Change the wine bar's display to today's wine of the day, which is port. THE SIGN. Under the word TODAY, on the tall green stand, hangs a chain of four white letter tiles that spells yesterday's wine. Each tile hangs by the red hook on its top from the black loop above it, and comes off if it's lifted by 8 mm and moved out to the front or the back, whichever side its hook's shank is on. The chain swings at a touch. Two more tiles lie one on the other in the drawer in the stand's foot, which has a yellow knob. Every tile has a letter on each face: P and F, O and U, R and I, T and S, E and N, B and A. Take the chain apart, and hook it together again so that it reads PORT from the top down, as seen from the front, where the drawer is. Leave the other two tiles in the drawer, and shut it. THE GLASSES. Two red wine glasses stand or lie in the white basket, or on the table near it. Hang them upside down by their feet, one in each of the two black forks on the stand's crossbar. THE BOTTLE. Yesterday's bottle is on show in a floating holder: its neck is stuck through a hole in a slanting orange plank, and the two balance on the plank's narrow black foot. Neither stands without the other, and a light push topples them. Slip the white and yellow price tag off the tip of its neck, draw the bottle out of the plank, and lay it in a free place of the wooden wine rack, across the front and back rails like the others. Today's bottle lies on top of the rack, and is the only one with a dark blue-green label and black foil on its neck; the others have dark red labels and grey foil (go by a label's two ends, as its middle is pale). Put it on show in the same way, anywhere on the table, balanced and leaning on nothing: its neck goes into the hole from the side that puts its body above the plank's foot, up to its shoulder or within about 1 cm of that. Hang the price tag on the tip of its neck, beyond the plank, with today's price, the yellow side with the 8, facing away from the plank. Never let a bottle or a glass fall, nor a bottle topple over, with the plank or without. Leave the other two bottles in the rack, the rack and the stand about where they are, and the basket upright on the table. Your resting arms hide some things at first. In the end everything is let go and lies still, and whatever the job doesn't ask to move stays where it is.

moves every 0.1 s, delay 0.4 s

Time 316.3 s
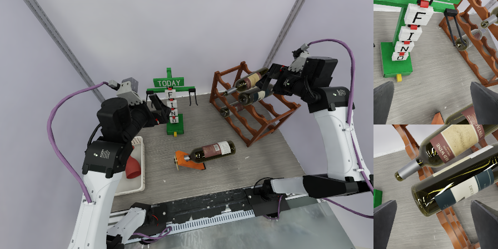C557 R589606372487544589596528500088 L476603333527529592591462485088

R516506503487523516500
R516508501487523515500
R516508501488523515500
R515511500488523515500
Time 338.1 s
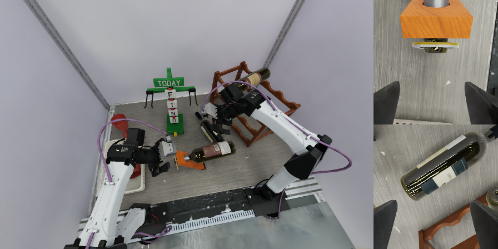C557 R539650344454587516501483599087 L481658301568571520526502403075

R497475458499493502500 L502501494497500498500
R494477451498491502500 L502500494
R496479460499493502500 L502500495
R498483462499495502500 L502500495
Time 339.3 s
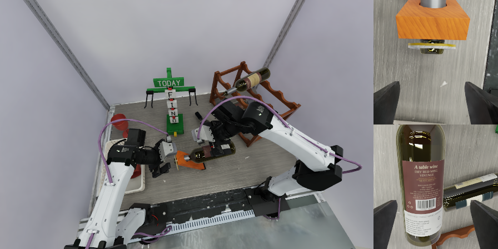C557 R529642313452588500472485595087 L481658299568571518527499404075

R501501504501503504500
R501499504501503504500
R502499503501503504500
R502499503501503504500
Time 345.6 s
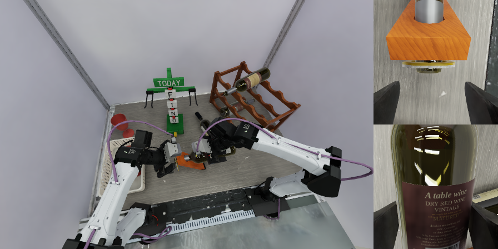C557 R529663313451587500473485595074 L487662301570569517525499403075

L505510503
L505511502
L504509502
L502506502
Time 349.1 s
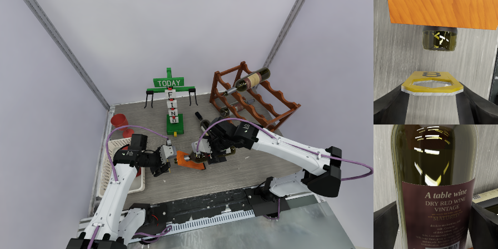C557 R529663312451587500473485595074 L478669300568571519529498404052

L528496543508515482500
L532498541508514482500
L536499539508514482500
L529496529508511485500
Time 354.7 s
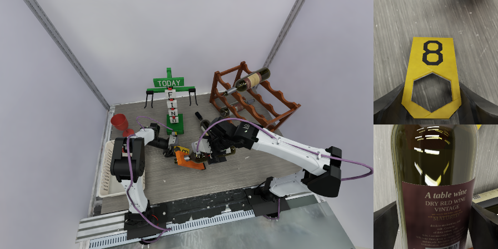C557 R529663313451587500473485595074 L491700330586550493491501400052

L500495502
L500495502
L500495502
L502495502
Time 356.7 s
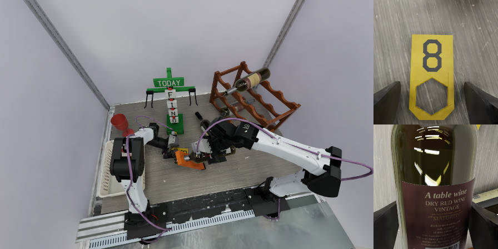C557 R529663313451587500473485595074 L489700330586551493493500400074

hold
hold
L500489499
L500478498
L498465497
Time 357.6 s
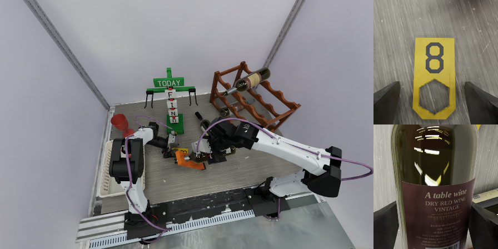C557 R529663313451587500473485595074 L490696330586550495493502400074

L469438478495483499500
L471442471494482499500
L476448464492483498500
L486459455489485497500
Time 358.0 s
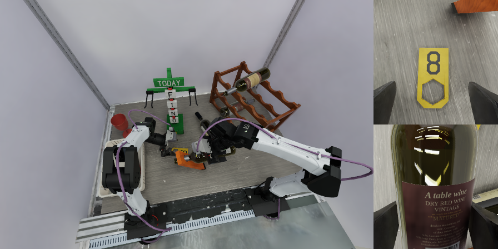C557 R529663313451587500473485595074 L486679329586551501497507400084

L494467450488487496500
L502477448487490496500
L506483451488491496500
L506491462488493496500
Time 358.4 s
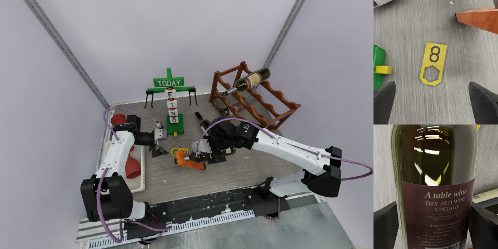C557 R529663313451587500473485595074 L478658322585550518513513402084

L506496468488494496500
L507498473489495496500
L506502481490496497500
L510506490491497498500
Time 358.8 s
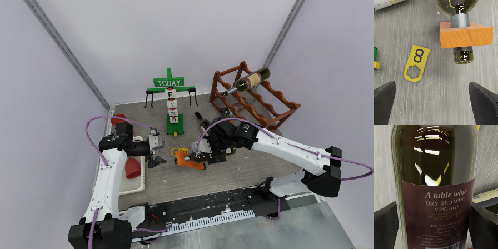C557 R529663313451587500473485595074 L480649307584548524521511403084

L514510499492498498500
L512513504492499499500
L510513509494498500500
L507510512497497501500
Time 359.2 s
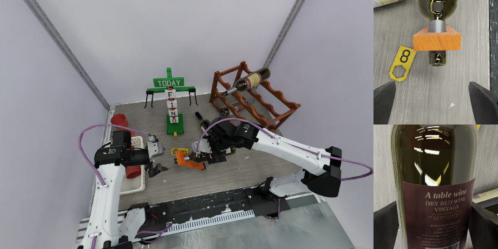C557 R529663313451587500473485595074 L482647300585547525525507403084

L507512512497497501500
L506512511498497502500
L503511512498496503500
L503511512498496503500
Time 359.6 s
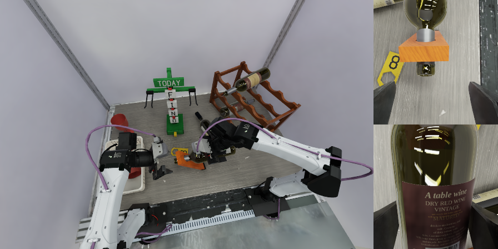C557 R529663313451587500473485595074 L486649299586546522524502403084

L503512512498496504500
L503512512498496504500
L500512512498496504500
L497510512499496504500
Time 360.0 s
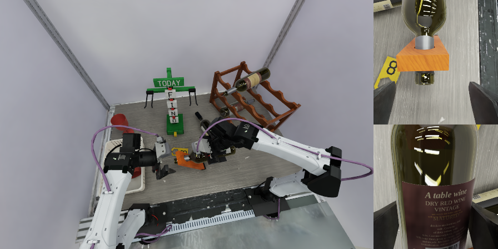C557 R529663313451587500473485595074 L490650299587544521523501403084

L495509511499496504500
L495509510499496504500
L495510510499496504500
L496510509498497504500
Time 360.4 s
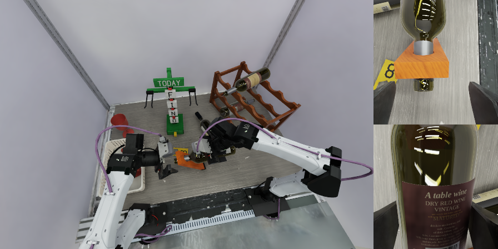C557 R529663313451587500473485595074 L491651300587544521523500403084

L496509508498497504500
L497507507498498503500
L498505505
L500502503
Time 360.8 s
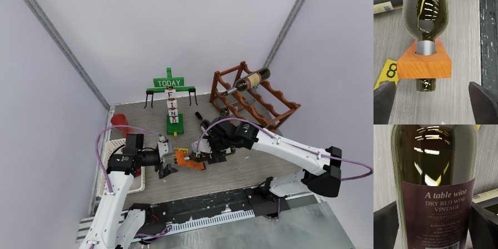C557 R529663313451587500473485595074 L491652300586545522525501403084

hold
L501498500
L501498499
L501498499
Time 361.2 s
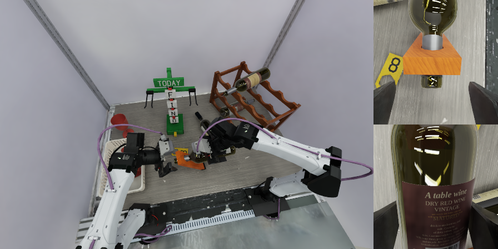C557 R529663313451587500473485595074 L490654302585548523527500404084

L501498499
L501498499
L501498499
L501498499
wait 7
L504501501
L508503502
L512505503
L513508506
L508510506
L506512507501496501500
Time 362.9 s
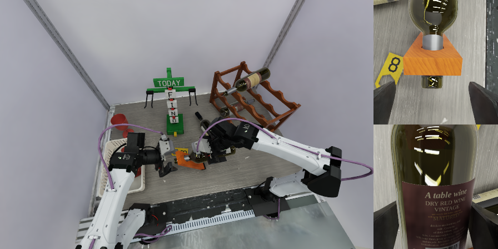C557 R529663313451587500473485595074 L491654302585548522526499403084

L504512508501496502500
L505512507502496502500
L503510506502496502500
L502510507502496502500
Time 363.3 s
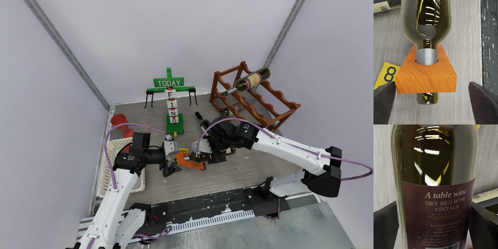C557 R529663313451587500473485595074 L495654302586546520523499403084

L503509507502496502500
L504510507502497502500
L503510506501497502500
L500509506501496501500
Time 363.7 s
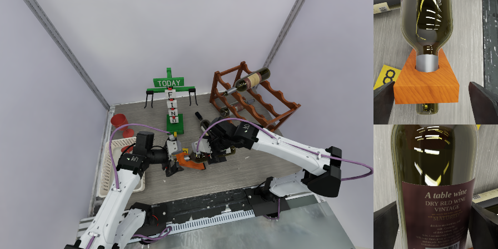C557 R529663313451587500473485595074 L498656303586547521524499403084

L498509506501496501500
L497509505501496502500
L496508504501497502500
L496508504501497502500
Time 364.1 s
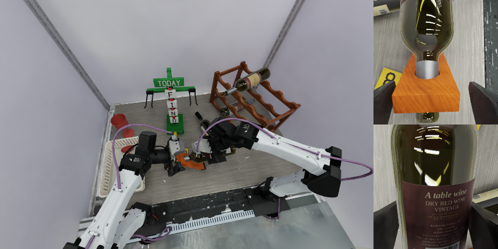C557 R529663313451587500473485595074 L500656303586546521524499403084

L497506503
L498504502
L499500502
hold
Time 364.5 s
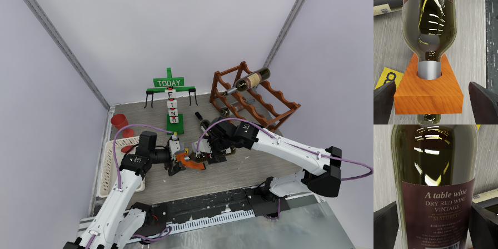C557 R529663313451587500473485595074 L499657304585547522525499403084

hold
hold
hold
hold
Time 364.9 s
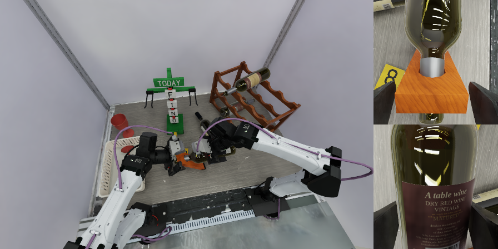C557 R529663313451587500473485595074 L499658304585548524527500404084

L500500499500501500460
L500500499500501500460
L500500499500501500466
L500500499500501500479
L500500499500501500479
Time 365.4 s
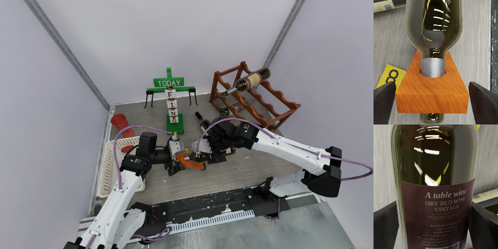C557 R529663313451587500473485595074 L499658305585548524527500404075

L501500499500501500479
hold
hold
hold
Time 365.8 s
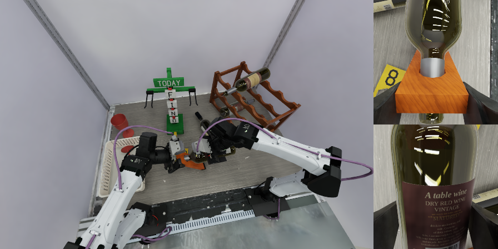C557 R529663313451587500473485595074 L499658304585548524527500404062

hold
R500498500500500499490 L500499499
R500496500501500498490 L500497499
R500492500501500496490 L500496499
R500489501501501495490 L500494499
R501486501502501494490 L500492499
R500485501503501494490 L500491499
R498484501504500495490 L500490500
R496484502504500496490 L501489501
R502486504503501498490 L501489502
R509488506503501500490 L501489502
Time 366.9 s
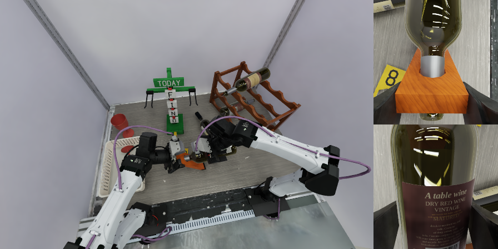C557 R530661312456590499473487595074 L499658304585548523526500403062

R515489508503501501490 L501489503
R520488509503501501490 L502489504
R525488509503500501490 L502490503
R525489508503500502490 L502490504
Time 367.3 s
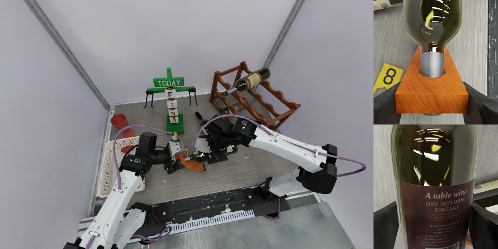C557 R531660312460592500471488595074 L499658303584549522526500403062

R524489509503500503490 L501490504
R522490508503499503490 L502491504
R521491508503499502490 L502494503
R520492507503499502490 L502496502
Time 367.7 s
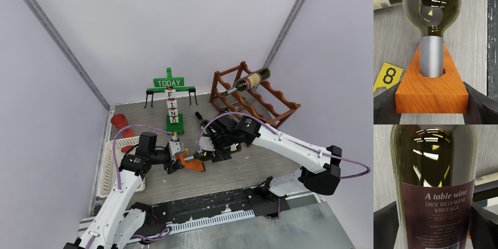C557 R538659314461592500472488595074 L498657303584549522526499403062

R515493505502499502490 L501498501
R513493504502499502490 L501498502
R509492503502498503490 L501498501
R508491502502498504490 L501498501
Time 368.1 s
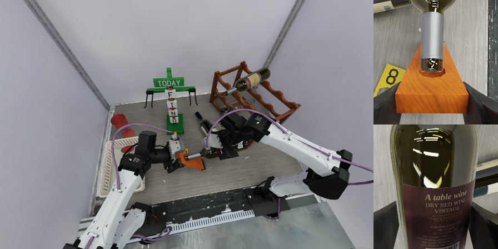C557 R544657316461592501473487595074 L499656304584549523526500404062

R506491501502498504490 L501498501
R506491501502498504490 L501498501
R505492501502498505490
R505493501501498505490
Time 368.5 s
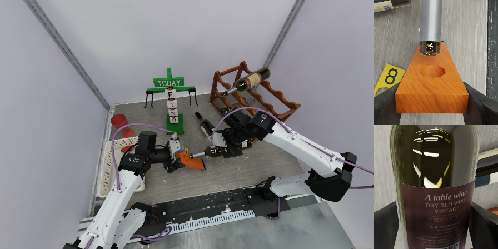C557 R549658318463593501473488595074 L499656304584549523527499404062

R504493501501498504490
R500492500501498504490
R497492499501498504490
R496492499501498505490
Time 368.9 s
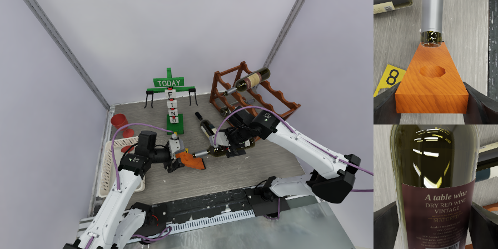C557 R552657319462593502473487595074 L499655304584548523527500404062

R496492499502498505490
R496492500502499505490
R496492500502499504490
R496494501501499503490
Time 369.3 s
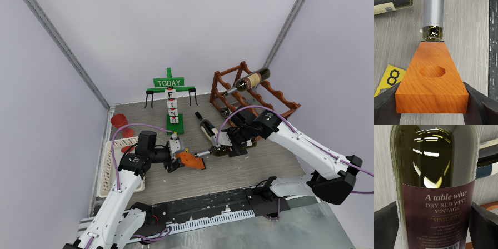C557 R553657319463593501472488595074 L499655304584548523527500404062

R496497502
R497498503
R497498503
R498498503
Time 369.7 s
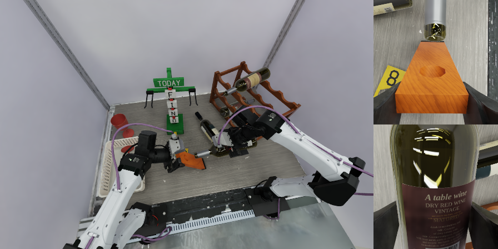C557 R553656318460592501472486595074 L499655304585548523526500404062

R498498503
R498498503
R498498503
R498498502
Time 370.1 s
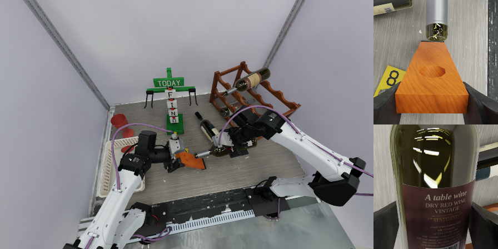C557 R553656318460591501471486595074 L499655304585548523526500404062

R498499502
R499500502
hold
hold
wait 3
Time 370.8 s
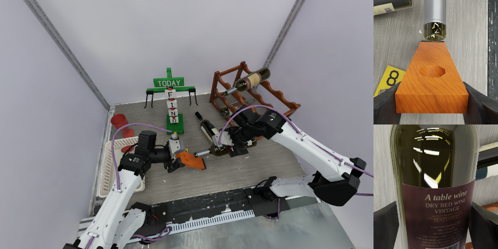C557 R552655319459591502471485595074 L499655304585548523526500404062

hold
R501497502499505501490
R503494504497508503490
R505489507494515504490
R507486509491520506490
R509485508488523506490
R511486506485525507490
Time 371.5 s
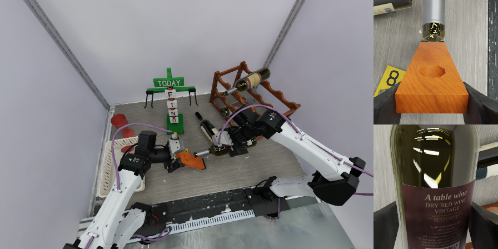C557 R552655319459591502473485595074 L499655304585548523526500404062

R513487504483525507490
R512487503483525508490
R512487502483525509490
R511486502483525510490
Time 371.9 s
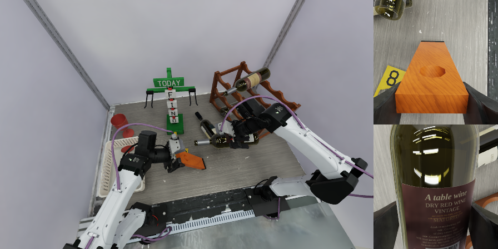C557 R555650326453588507493488599074 L499655304585548523526500404062

R510485503482524511490
R508485504482524512490
R505485506482524513490
R503485507482523514490
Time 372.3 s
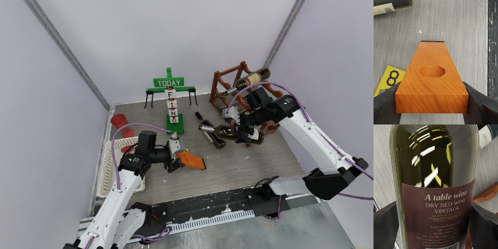C557 R559645331449585510519499598074 L499655304585548523526500404062

R500483509483523515490
R499482512483523516490
R497481513484523517490
R497480515484523518490
